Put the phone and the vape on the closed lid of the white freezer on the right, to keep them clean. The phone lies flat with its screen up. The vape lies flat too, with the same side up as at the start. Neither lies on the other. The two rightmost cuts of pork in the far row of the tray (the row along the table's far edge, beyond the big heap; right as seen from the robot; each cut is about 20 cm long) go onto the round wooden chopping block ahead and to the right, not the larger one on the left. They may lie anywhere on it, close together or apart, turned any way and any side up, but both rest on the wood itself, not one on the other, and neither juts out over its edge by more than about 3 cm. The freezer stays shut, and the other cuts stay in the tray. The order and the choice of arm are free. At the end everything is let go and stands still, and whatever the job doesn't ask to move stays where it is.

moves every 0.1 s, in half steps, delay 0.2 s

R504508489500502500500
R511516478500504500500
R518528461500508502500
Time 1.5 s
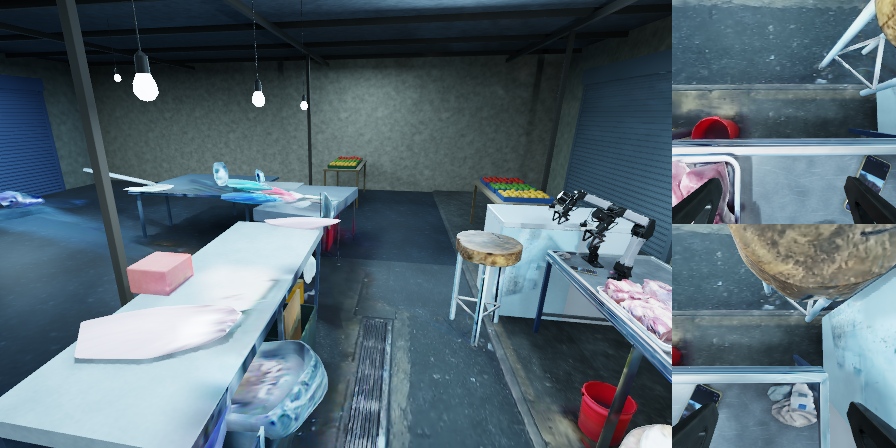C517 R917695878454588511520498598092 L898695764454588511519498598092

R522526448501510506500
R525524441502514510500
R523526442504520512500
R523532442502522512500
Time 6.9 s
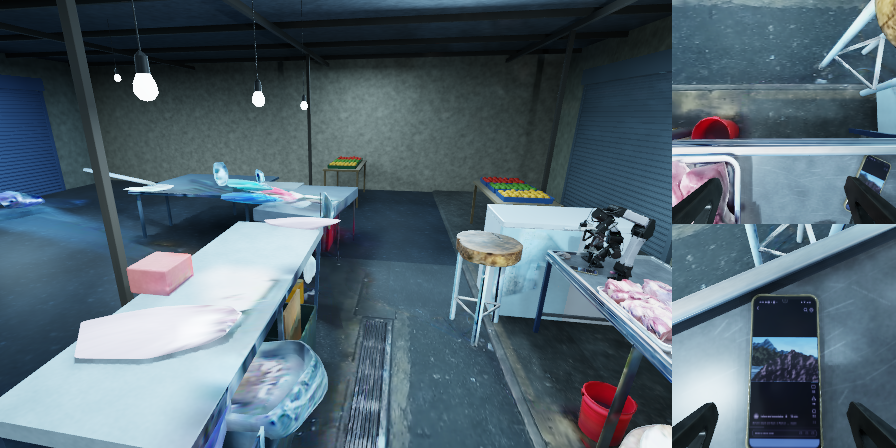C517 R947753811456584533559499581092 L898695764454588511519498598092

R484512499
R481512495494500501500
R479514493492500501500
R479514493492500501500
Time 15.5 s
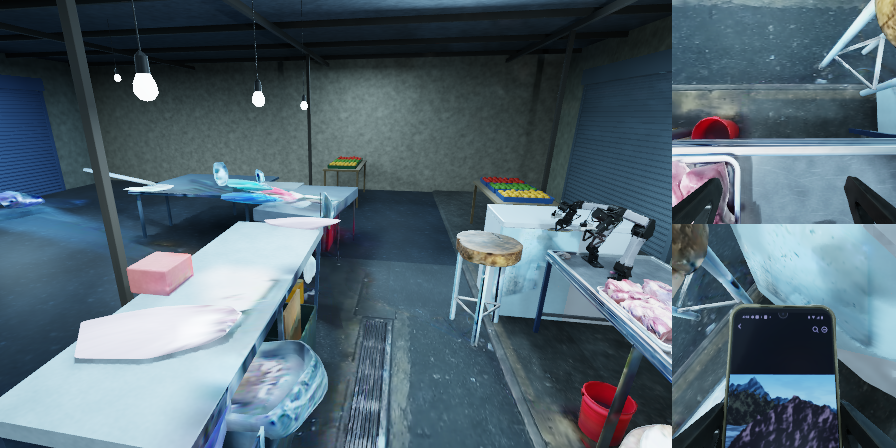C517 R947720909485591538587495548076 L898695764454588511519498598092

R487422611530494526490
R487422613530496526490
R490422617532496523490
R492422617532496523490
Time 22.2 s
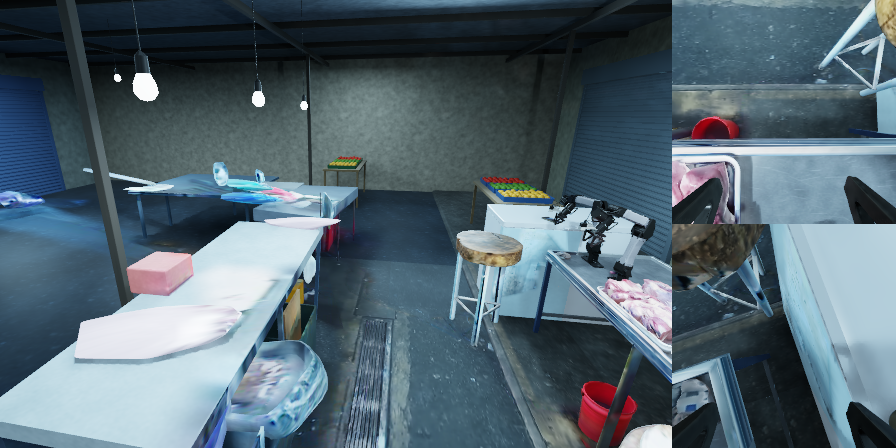C517 R954714935454586521546504589091 L898695764454588511519498598092

R455464384510442511500
R457466383510442511500
R459466383508442511500
R461468383508442511500
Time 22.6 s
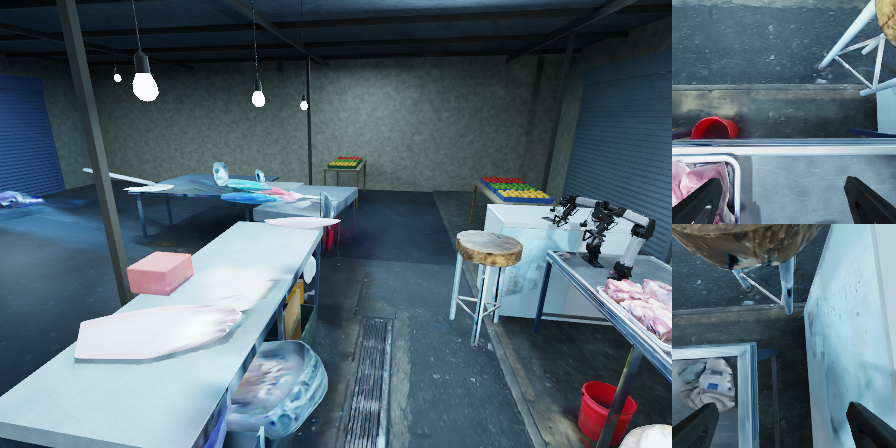C517 R948715921449586507521504598091 L898695764454588511519498598092

R465472382506442511500
R467474382506442511500
R469474381506442511500
R472474383506444511500
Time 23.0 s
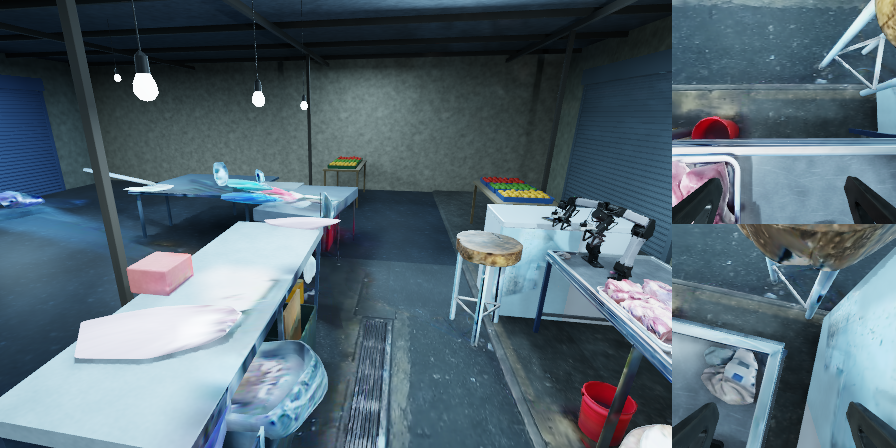C517 R943717907449586493493504600091 L898695764454588511519498598092

R473476383504444512500
R475476382502446512500
R476478384502446512500
R478478384502446512500
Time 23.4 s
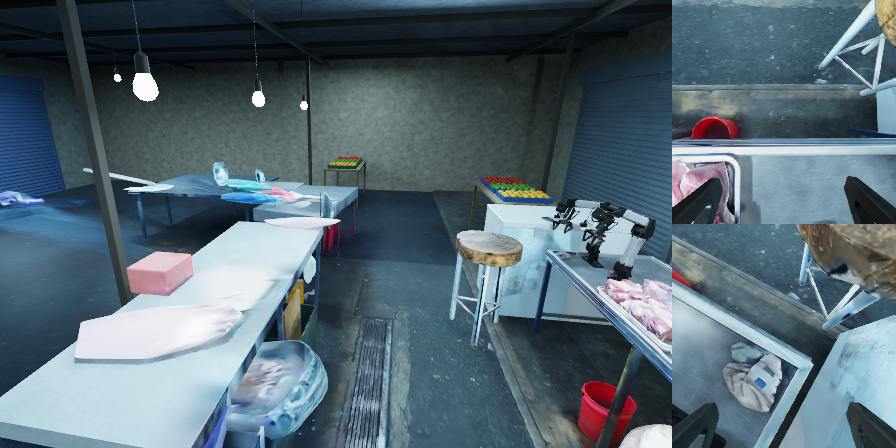C517 R938719893454586479464504593091 L898695764454588511519498598092

R480478386500446512500
R484478387500448510500
R489480388500448510500
R497482389498448510500
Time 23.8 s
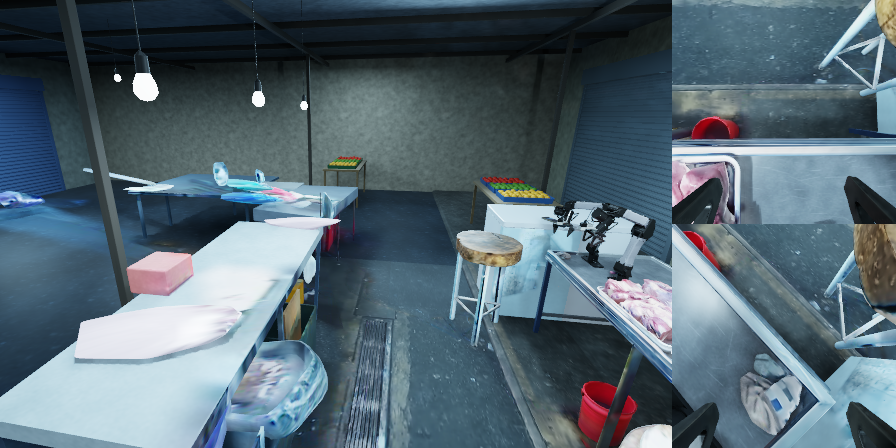C517 R933722879461586466439503579091 L898695764454588511519498598092

R504482394498448510500
R510482399498448510500
R517482400498448510500
R525482403498448510500
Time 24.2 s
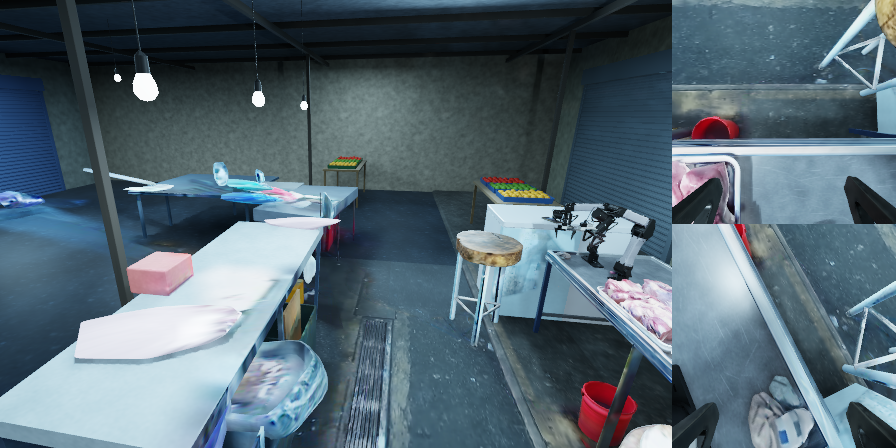C517 R931725864473586456419504558091 L898695764454588511519498598092

R532482406498448510500
R541484411497448509500
R547486414495448509500
R558486416495448507500 L506506489500498498500
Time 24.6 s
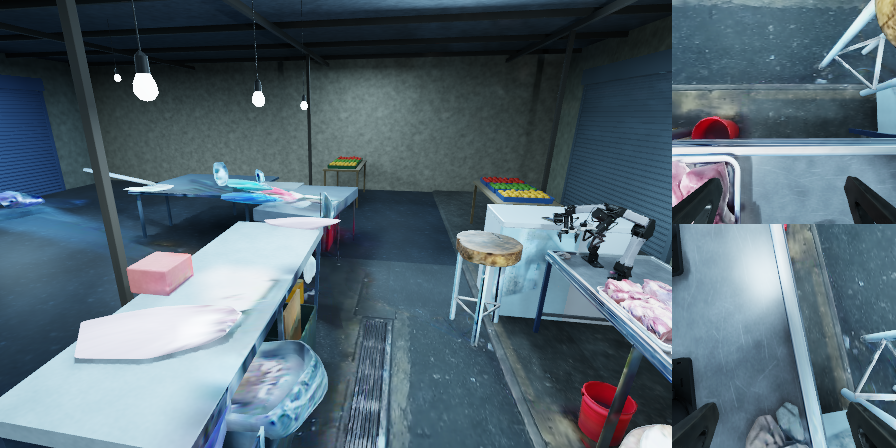C517 R932727851486586450406504533091 L898695764454588511519498598092

R564486419495448507500 L515510477499496494500
R568484420495446507500 L527518463498496490500
R573486424495446507500 L539526451498496486500
R576488427497448505500 L552534447497498482500
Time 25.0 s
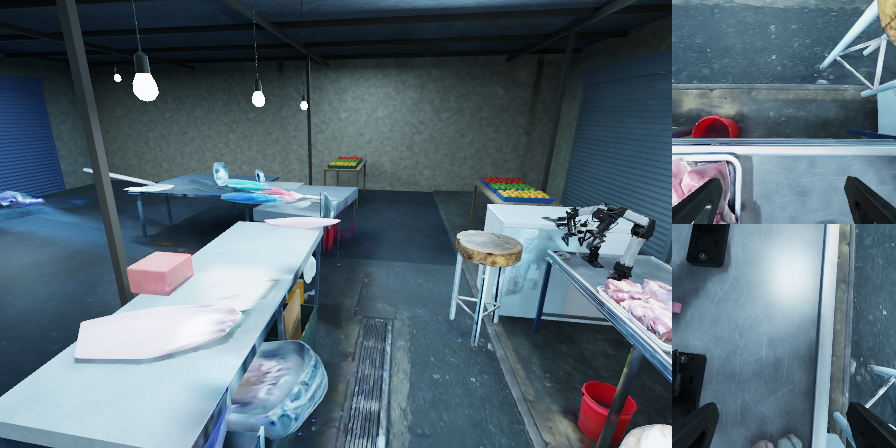C517 R938730839500585447400503505091 L898695762454588509517499599092

R578490429496448503500 L563534448499498480500
R576490431496450503500 L567534447499500480500
R573490436497450505500 L567534449499502480500
R569492439495450507500 L565536449501502480500
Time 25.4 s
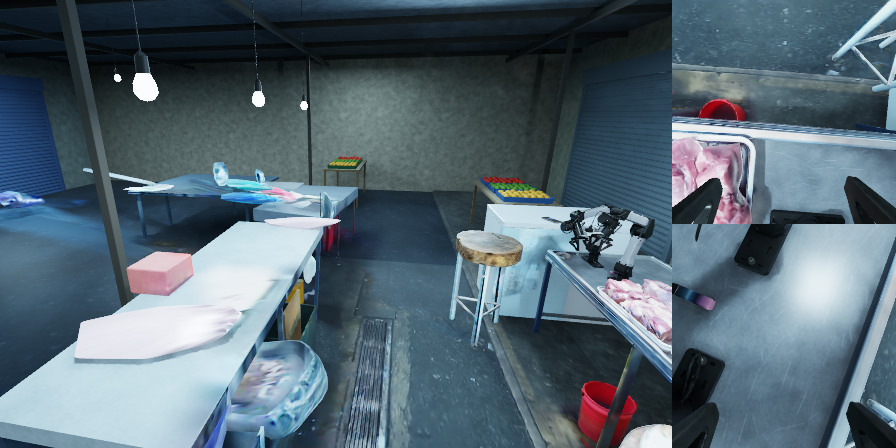C517 R948732828516585449403503475091 L903699752459591504509500600092

R563492437495452507500 L565534451501502480500
R559494440493454509500 L564534454503502479500
R555496441493454507500 L564536456503504479500
R556500445493456505500 L564538456504504477500
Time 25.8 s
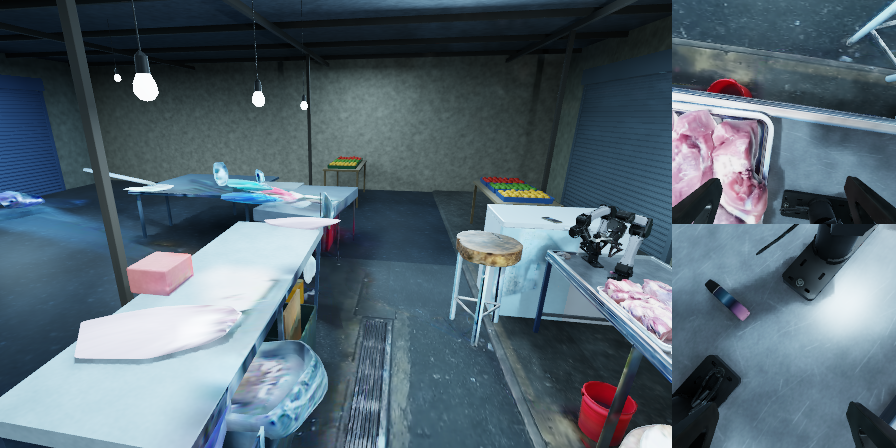C517 R959735818532584457415505447091 L910704740467594500503501600092

R556502445493456505500 L562540454504504477500
R557508451492458503500 L560542454506502477500
R558508455492458503500 L559546452506502475500
R560514466492458501500 L557550453506502475500
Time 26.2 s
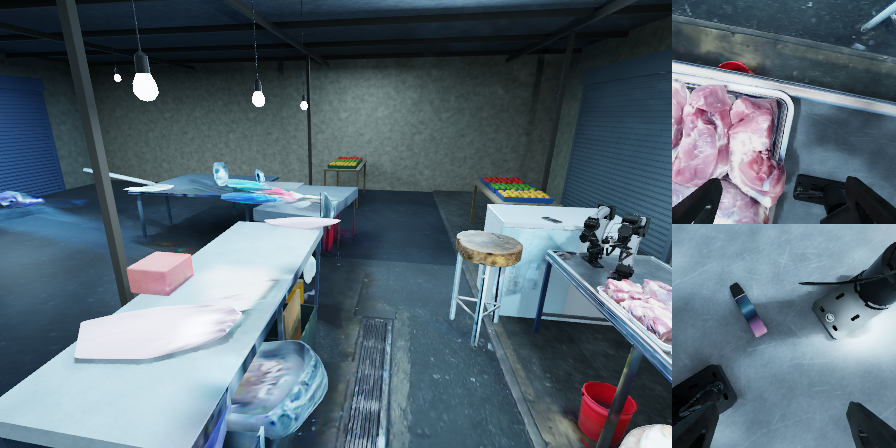C517 R968738810542585467435503424091 L918708730473596498499502600092

R563516474492456501500 L555554451506502475500
R563518486492458501500 L550558460504502477500
R555516491490462502500 L541556467505502481500
R546510495490468502500 L530550475502504486500
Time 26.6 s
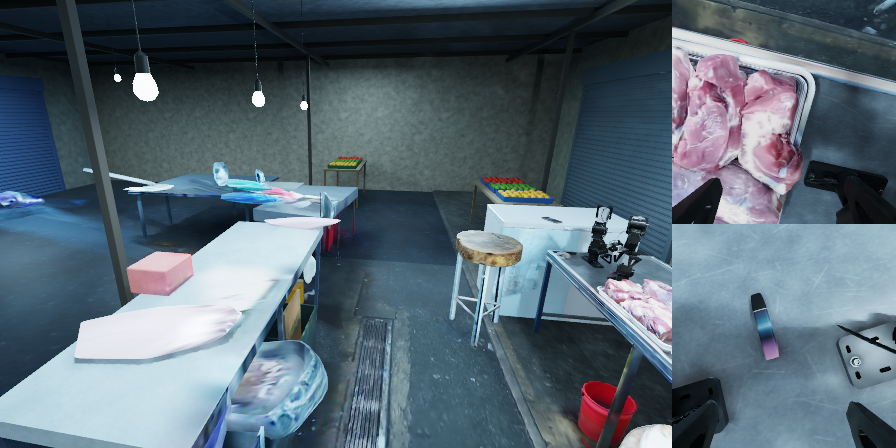C517 R978744805550584480456505410091 L926714721483598499495500600092

R530502495490478504500 L521536480500504490500
R521500493490484504500 L516534487501504492500
R515502494490488502500 L513534492503504491500
R515504496492488501500 L513536494503504491500
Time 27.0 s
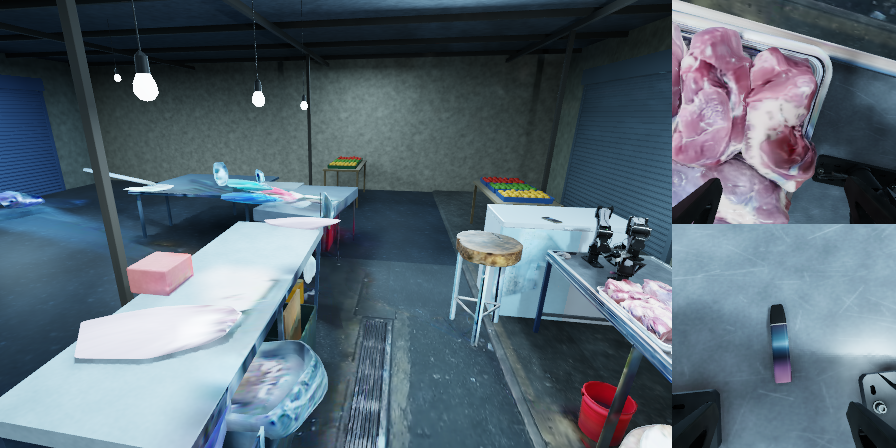C517 R985748806553584488471504404091 L929720717488599499494500600092

R514504496492490501500 L514532496503502493500
R513500494492490501500 L514530496503502493500
R513498494492490501500 L514528496503502493500
R513498494492490501500 L512528498503502493500
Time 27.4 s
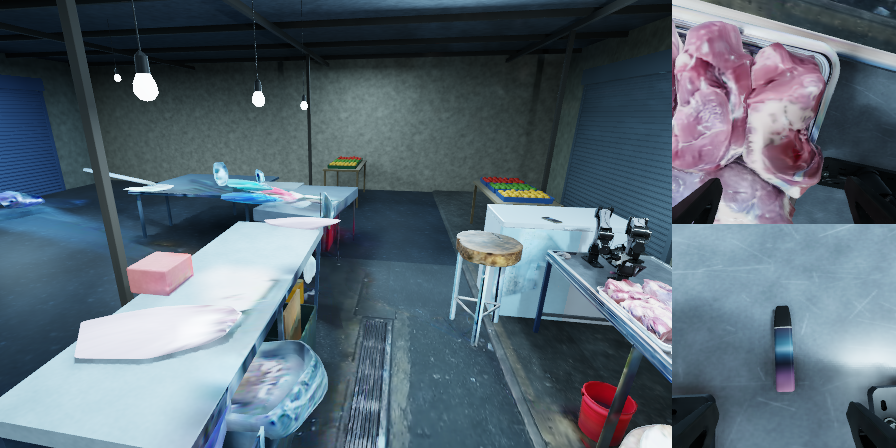C517 R987751806553584490475504403091 L930724716489599499495501600092

R511498494492492501500 L514526498503502493500
R509492494492494501500 L512522500503502493500
R505488493492496501500 L512516500503502493500
R505484493494498501500 L512512502503502493500
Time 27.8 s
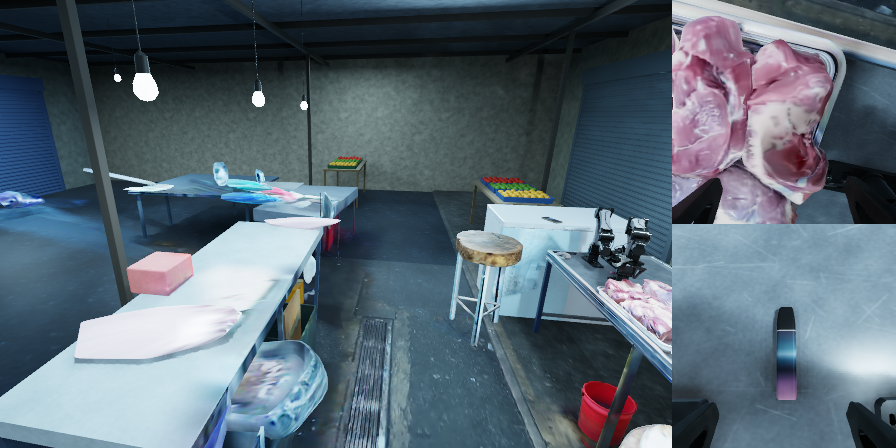C517 R988754806553584491479504402091 L930727715489599499495501600092

R505484495494498501500 L513512504505502493500
R505482495 L513512506505502493500
R505482495 L513512506505502493500
R505484495 L513510504505502493500
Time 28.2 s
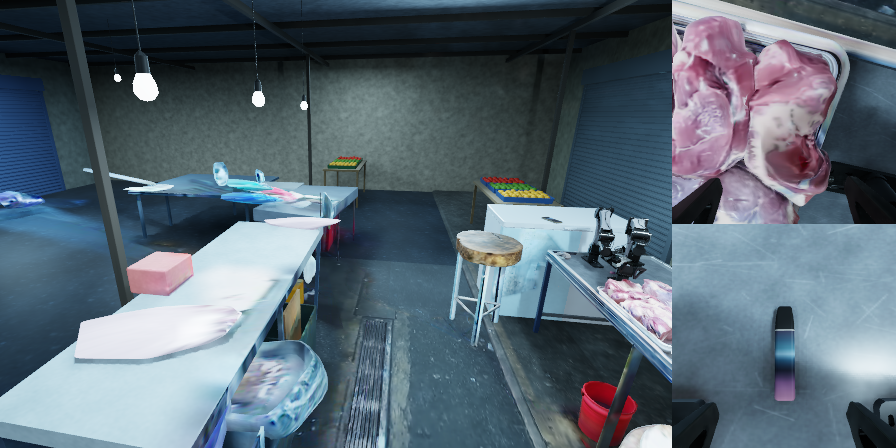C517 R988754806553584491479503402091 L930727715489599498495501600092

R503484495 L509506503503502495500
R501484496 L505504503
R502486498 L503502504
R502490498 L503500504
